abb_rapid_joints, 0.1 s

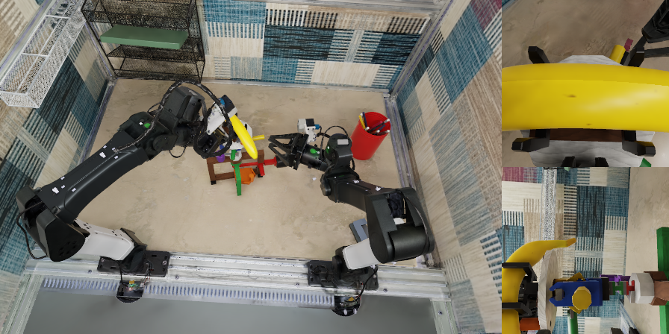R joints 15 83 30 52 -54 87, 311 -80 220, 36 93 -2, 2 -3 -100, 35. L joints -38 76 77 -46 8 11, 282 61 273, 46 -54 -70, -77 -64 -2, 12. Camera -184 -28 946, 49 1 -87, 6 -100 2
T_ROB_R: MoveAbsJ [14.7,82.7,30.2,51.7,-54.3,86.9], vmax, fine, tool0;
T_ROB_R: g_MoveTo 34.5;
T_ROB_L: MoveAbsJ [-38.1,75.8,77.0,-45.8,7.9,10.5], vmax, fine, tool0;
T_ROB_L: g_MoveTo 11.8;

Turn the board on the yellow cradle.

T_ROB_R: g_MoveTo 35.4;
T_ROB_L: MoveAbsJ [-41.0,74.7,75.8,-44.0,1.5,3.6], vmax, fine, tool0;
T_ROB_L: g_MoveTo 0.0;
